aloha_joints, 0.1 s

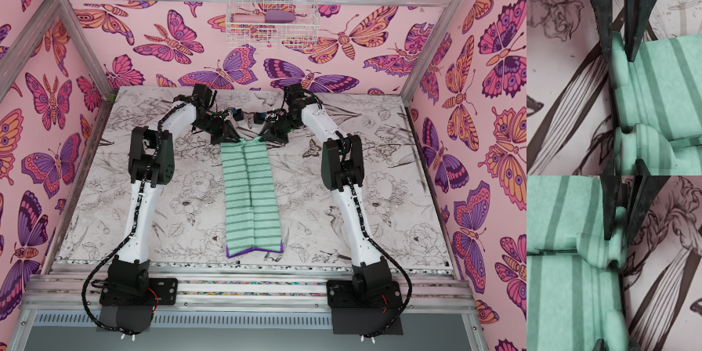R joints 17 156 140 -54 -45 -76, 518 -21 25, 1 74 -67, 98 12 15, 12. L joints -13 150 128 -52 45 68, 511 65 25, 3 -74 -67, -100 -5 1, 11. Camera -183 -13 926, 52 -1 -86, 1 -100 2
[-0.224, 2.626, 2.234, -0.904, 0.789, 1.185, 0.12, 0.301, 2.727, 2.442, -0.946, -0.777, -1.322, 0.13]

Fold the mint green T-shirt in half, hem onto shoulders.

[-0.225, 2.598, 2.324, -0.934, 0.751, 1.202, 0.00, 0.301, 2.678, 2.470, -0.906, -0.757, -1.333, 0.00]
